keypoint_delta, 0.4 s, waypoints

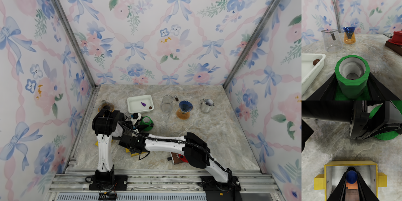R -75 845 324, -11 90 41, 96 -1 28, 24. L -28 835 479, 96 9 25, 25 0 -97, 58. Camera 879, 1 78 63, 100 -1 0

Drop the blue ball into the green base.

R535442511503496506455497498 L500500500490500539510500461
